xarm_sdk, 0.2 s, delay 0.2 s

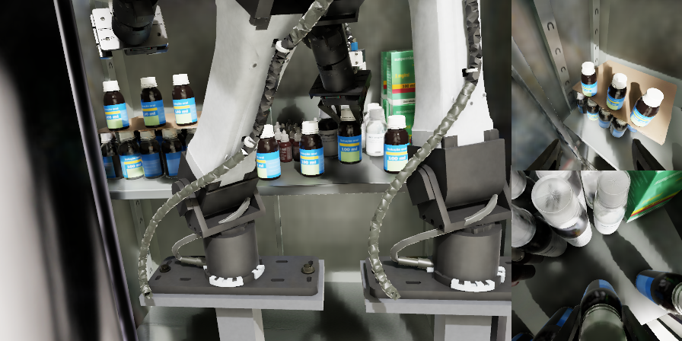R 384 -27 104, 47 -20 -86, -39 -92 1, 38. L 256 343 269, 76 54 -36, 58 -82 1, 64. Camera -406 1 248, 94 20 -29, 18 -98 -10
right.set_servo_cartesian([384.1, -26.6, 104.4, 179.7, -30.8, -22.5])
right.set_gripper_position(347)
left.set_servo_cartesian([256.4, 343.3, 269.3, 178.4, -69.0, 36.7])
left.set_gripper_position(582)

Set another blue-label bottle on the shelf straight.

right.set_servo_cartesian([381.8, -27.9, 104.2, 178.9, -30.8, -22.5])
right.set_gripper_position(149)
left.set_servo_cartesian([256.4, 343.3, 269.4, 178.4, -68.9, 36.7])
left.set_gripper_position(593)
